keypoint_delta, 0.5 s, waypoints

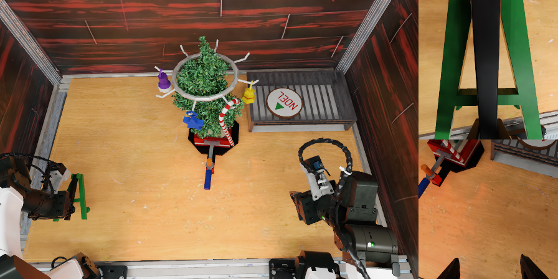R 228 697 209, -22 76 61, 94 -1 34, 58. L -414 804 190, 19 98 8, 98 -19 2, 12. Camera 924, -1 89 46, 100 2 0

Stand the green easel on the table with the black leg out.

R467529521417446445389465513 L578524497578446540610449563
